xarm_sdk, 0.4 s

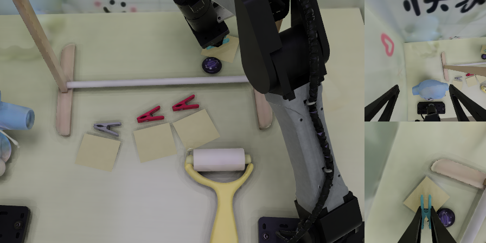R 422 -130 32, 17 -34 -93, -90 -44 -1, 17. L 274 351 322, 49 0 -87, -1 -100 -1, 93. Camera -100 -87 703, 43 3 -90, 5 -100 -1
right.set_servo_cartesian([421.6, -130.1, 32.0, -179.6, -22.3, -64.1])
right.set_gripper_position(151)
left.set_servo_cartesian([274.1, 351.1, 321.8, -179.7, -29.5, -0.6])
left.set_gripper_position(850)

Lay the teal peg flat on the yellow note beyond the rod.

right.set_servo_cartesian([420.4, -136.7, 25.0, -180.8, -23.4, -64.5])
right.set_gripper_position(86)
left.set_servo_cartesian([274.2, 351.1, 321.9, -179.7, -29.5, -0.6])
